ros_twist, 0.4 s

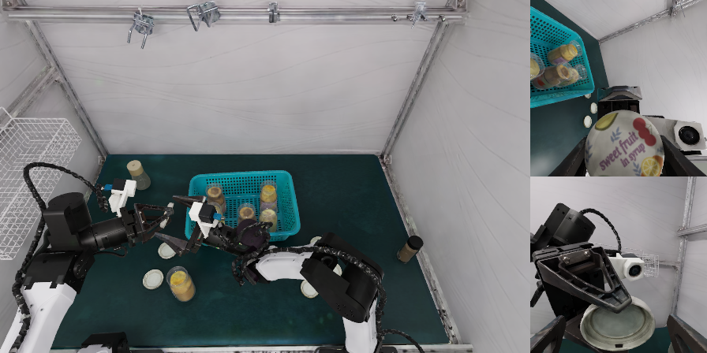R 246 156 322, 20 90 38, 96 -26 11, 91. L 244 162 324, 48 -85 -19, -22 -33 92, 58. Camera -127 -50 895, 65 -2 -76, -1 -100 1

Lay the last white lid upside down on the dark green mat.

right_twist: {linear: {x: 0.005, y: -0.001, z: -0.002}, angular: {x: 0.00, y: 0.07, z: -0.02}}
right_gripper: {position: 0.092}
left_twist: {linear: {x: -0.001, y: 0.000, z: 0.005}, angular: {x: 0.00, y: -0.02, z: 0.00}}
left_gripper: {position: 0.038}
